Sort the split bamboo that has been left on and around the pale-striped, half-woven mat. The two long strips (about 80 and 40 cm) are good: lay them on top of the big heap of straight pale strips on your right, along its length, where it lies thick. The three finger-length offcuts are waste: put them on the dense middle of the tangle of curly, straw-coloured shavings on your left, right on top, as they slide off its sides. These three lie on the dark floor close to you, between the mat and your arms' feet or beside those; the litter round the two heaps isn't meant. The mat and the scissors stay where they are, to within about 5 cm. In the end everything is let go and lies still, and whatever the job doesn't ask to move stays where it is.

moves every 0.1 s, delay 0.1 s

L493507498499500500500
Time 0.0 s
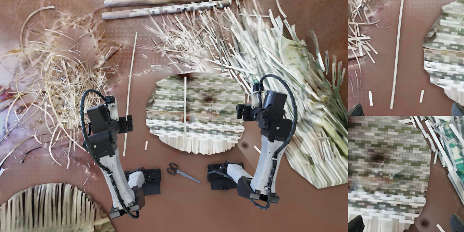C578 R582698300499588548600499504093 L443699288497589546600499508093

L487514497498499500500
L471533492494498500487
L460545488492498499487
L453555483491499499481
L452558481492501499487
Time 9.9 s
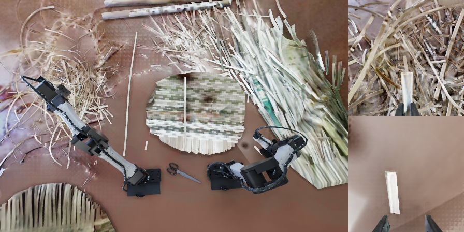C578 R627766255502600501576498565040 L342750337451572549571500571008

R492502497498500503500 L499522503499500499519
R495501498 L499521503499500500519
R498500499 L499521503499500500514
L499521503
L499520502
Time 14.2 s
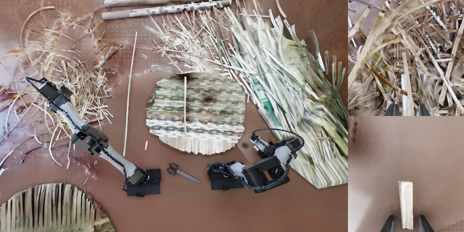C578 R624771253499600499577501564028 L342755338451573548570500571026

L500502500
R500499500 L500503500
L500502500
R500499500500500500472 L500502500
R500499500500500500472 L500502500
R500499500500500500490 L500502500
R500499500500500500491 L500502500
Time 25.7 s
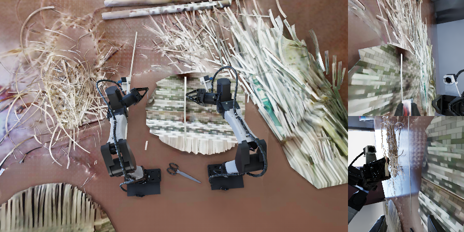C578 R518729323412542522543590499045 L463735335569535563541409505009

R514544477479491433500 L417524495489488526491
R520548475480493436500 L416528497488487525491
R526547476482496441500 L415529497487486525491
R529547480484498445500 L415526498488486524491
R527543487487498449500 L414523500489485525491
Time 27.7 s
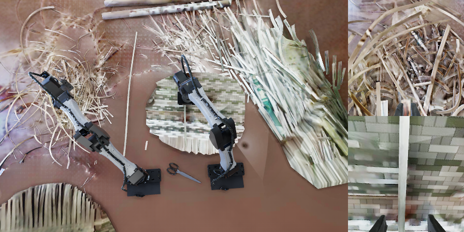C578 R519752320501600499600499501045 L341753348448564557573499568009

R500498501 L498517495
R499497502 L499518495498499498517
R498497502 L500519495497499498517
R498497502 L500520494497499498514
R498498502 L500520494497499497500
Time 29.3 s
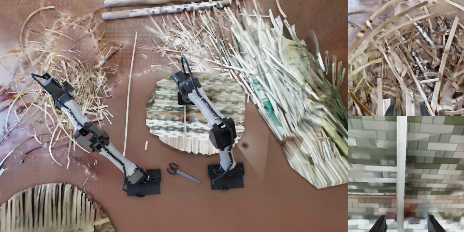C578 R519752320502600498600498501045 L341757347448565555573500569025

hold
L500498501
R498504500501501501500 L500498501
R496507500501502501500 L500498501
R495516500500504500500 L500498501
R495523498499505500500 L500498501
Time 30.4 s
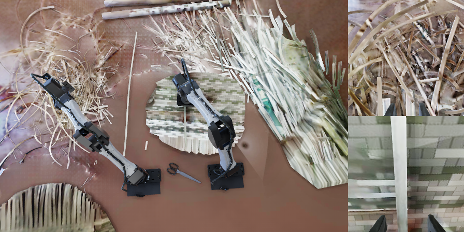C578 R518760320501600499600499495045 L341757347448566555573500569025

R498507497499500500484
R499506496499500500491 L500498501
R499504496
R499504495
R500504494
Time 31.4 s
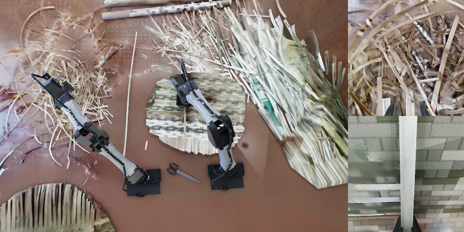C578 R518762320501600499600499495008 L341757347448566555573500569025

R500499499500500500492
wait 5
R501490500 L499489500
R501480500 L499480500
R515461503500507501492 L521472495496505497505
R528444507501513503492 L543473488491510492505
R547448509502522505492 L569484478484516487506
R564454511503528506492 L588483477482521486500
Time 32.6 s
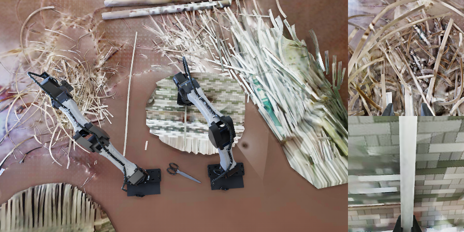C578 R521755320501600497599499489008 L344752344451569553574500567031

R571465510503532506492 L599485477480525487505
R569475509502532505492 L602492476479526487500
R564481509503531505492 L601500472477526487505
R562482510504531506492 L599506467475525487500
R563480510506531506492 L598506463473525488506
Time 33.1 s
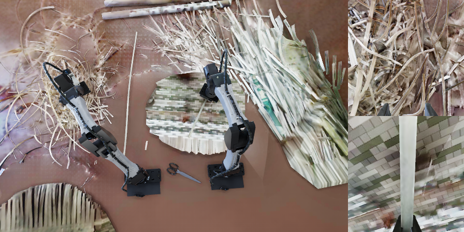C578 R549746325496600500586504450008 L378747339476586545590502544038

R563479512508531505492 L599504461473525489500
R564480512509531504492 L599501459472524491505
R563482511509531504492 L597500456471524493500
R564484509509531504492 L590505456472522495505
R565485508509531503492 L583511454472520497500
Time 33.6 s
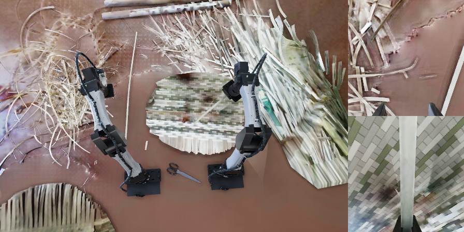C578 R576742328492599507557510419008 L415749333496597523599501513046

R566486506510531502492 L559523458477514498500
R566486505510531501492 L538531464482510499500
R566487504511532500492 L517527472488505499500
R567488504511532500492 L503519480493502500500
R568489503511532499492 L500509488497501500500
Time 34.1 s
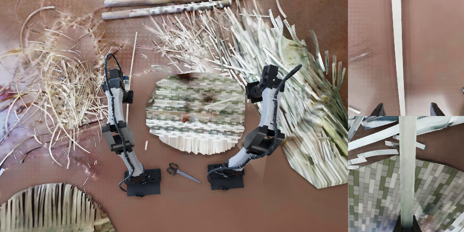C578 R602742327495599515519516403008 L436759325500600502600500496049

R569491502511532498492 L501505489497501500500
R571493502510532497492 L501503487496501499500
R572496502510532497492 L502502486496501499500
R575499503509532496492 L502502485495501499500
R578502501508533495492 L502501484495501499500
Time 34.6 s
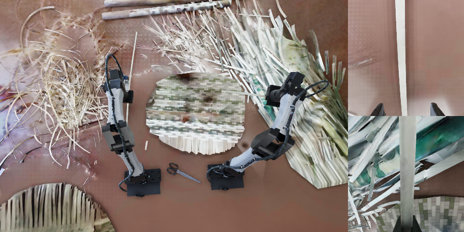C578 R628741324503597524478524406008 L435761326499600504600501496049

R579503500507533494492 L502499487496501499500
R579502498507533493492 L502497489497501499500
R580501497506533492492 L501495493
R581501496506534492492 L500495496
R582503494505534492492 L499496499
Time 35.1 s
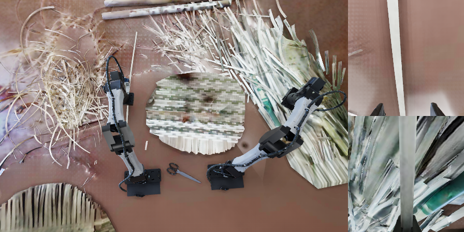C578 R654744322517595526443531424008 L436761322500600499600500495049

R581505492504535492492
R568512492503529493492
R553520492501523494492
R533522494500514496492
R525519499500509496492
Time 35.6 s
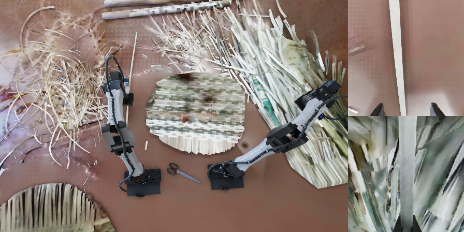C578 R677750321530593520422536449008 L436761322500600499600500495049

R520511500501505495492
R519506500501504494492
R517503499501503495492
R514503497500502496492
R513503496500502496518
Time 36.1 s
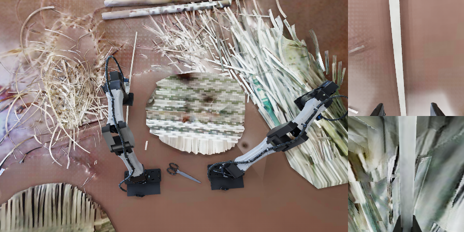C578 R680754322532593520420538453008 L436761322500600499600500495049

R512504496499502497518
R512503495499502497514
R512501495499502497500
R511501496500502497500
R509501498
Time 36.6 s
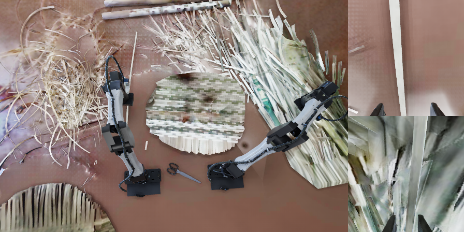C578 R681755321533592519420538453025 L436761322500600499600500495049

R506500500
R502500501
hold
R500498501
R500498501
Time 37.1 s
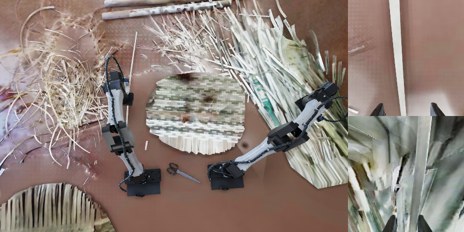C578 R683755320535592519420540454025 L436760322500600499600500495049

hold
hold
hold
hold
hold
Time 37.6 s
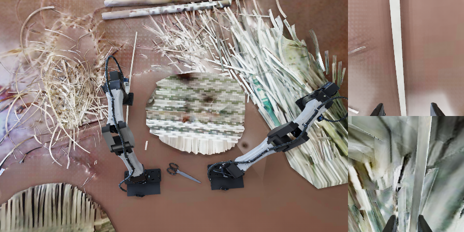C578 R683755321535592519420540455025 L436760322500600500600500495049

L498506500500498500500
L495512500
L494522500500497500500
L494532498499497500500
L498533495497498500500
L500531495497498499500
L501522496498499499481
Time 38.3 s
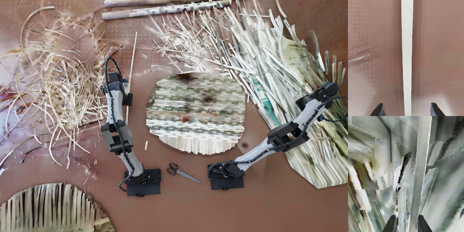C578 R683755321535592519420540455025 L433765323499600501600501497049

L501515496498499499481
L501512496498499499490
L502512495497499499500
L502512494497499499500
L502512494497499499500
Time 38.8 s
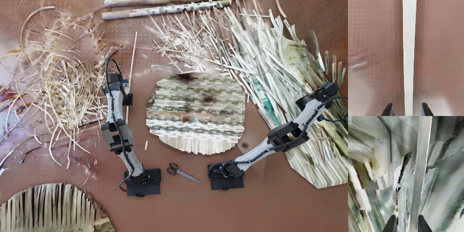C578 R683755321535592519421540454025 L433767324499600502600502497031

L502511494497499499469
L502508495497499499469
L501503498499499500489
L501503498499499500492
L501503498499499500492
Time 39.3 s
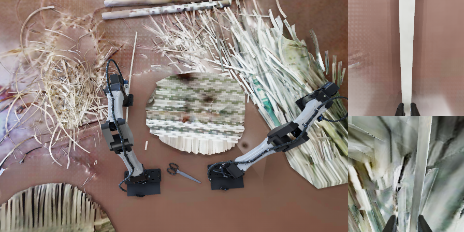C578 R683755321535592519420540454025 L433769323499600501600501498008

L501503498499499500492
L501503498
L501503498
L501503498
L501503498
L501503498
L501503498
L501503498
L501503498
R499491501 L501499498
R499481501 L501494498
R487470501499489501500 L501482498
R474466499498478502500 L501471498
R459476496495467504500 L502459498499500500492
R451473496496460504500 L502451498500502500492
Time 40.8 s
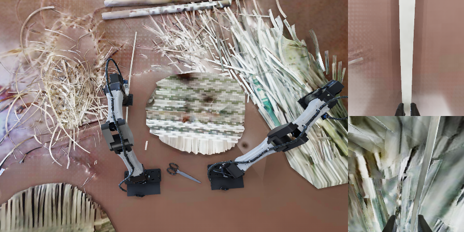C578 R681749321532592522425538445025 L433767323499600499600501498008

R448469497498455502506 L507450495500506500492
R446469501499453501506 L512450492500510500492
R444474502499451501500 L516455490500514500492
R443478502498450501500 L518457490502517500492
R443480499498450501500 L520461492503519500492
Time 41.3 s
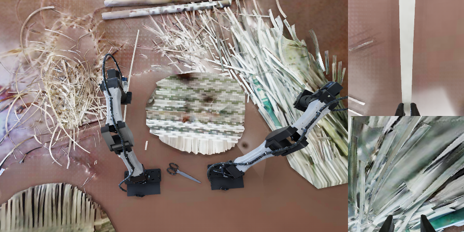C578 R664742320513595529462532413030 L435756321500600496600500493008

R442480497497451501500 L521464492504520501492
R442479495497451500500 L520469493504520500492
R442477495498451500500 L519472492503520500492
R442477495498451499505 L519476490502519500492
R444475494499451498505 L520480488501519500492
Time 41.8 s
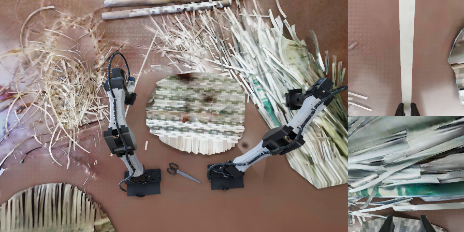C578 R646740321493597525517526405031 L441750320500600498596500472008

R445475494500452497500 L521481488502520500492
R445474494501452497500 L520480489502520500492
R446476493502452496500 L519479490503520500492
R446479492502452495500 L519480491503519500492
R447482490502453494500 L519481490503520500492
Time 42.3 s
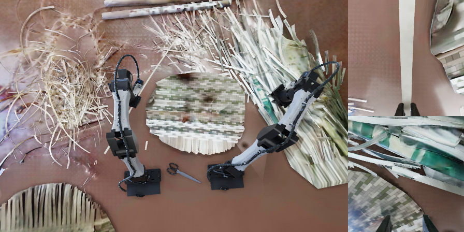C578 R626736322483597515569523431035 L447748317500600497588499453008

R448485489502453493500 L519482490503520500492
R451487489502454493505 L519482491503520500492
R453488490503454492505 L519482491504519500492
R454489490502454492500 L519483492504519500492
R454490490502454493500 L519484491504519500492
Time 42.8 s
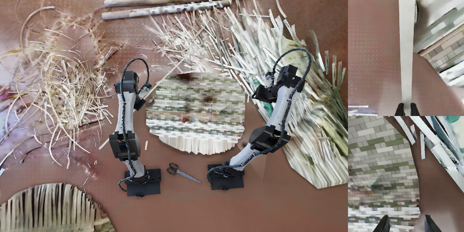C578 R606733321483598507597518482039 L454747314500600496576498435008

R454491491502454493500 L518484493504520500492
R455492489501455493500 L518484493504520500492
R455492488501455493500 L518485494505520500492
R456492488502455494500 L519485493505519500492
R456492488502455494506 L519485493505519499492
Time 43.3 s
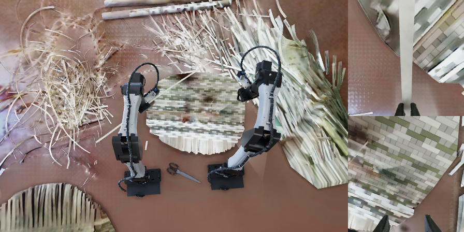C578 R587733321489599500591510540039 L460747312499600496561497421008

R457493488502455495506 L519485494505519499492
R457493490502455495500 L518486494505520499492
R458494490502455496500 L519487493504520499492
R458494490502455496500 L519487493504520499492
R458495490501455497500 L519487493504519499492
